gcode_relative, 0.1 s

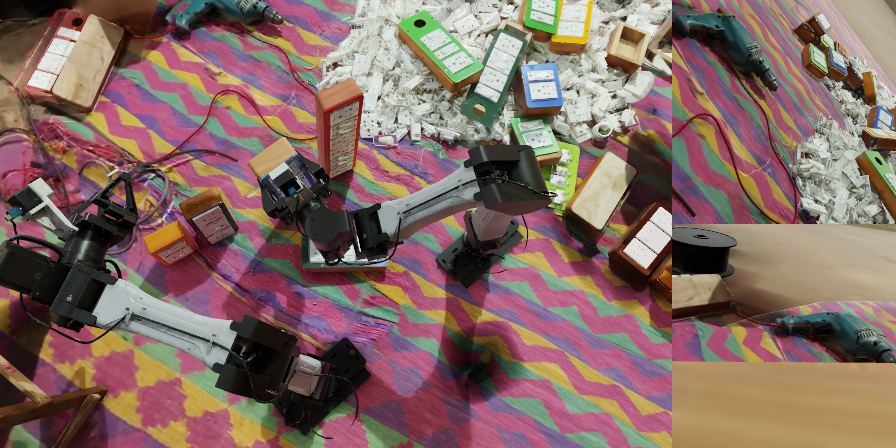R 328 45 238, 99 -10 -6, -9 -98 18, 81. L 430 294 342, 67 -71 -23, -41 -61 68, 93. Camera -26 212 1073, 24 -20 -95, -65 -76 0

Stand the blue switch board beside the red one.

T1 G91 G1 X-0.4 Y-2.6 Z-2.7 A0.2 B0.0 C-0.5 S39.5
T2 G91 G1 X0.0 Y0.0 Z0.0 A0.0 B0.0 C0.0 S94.6
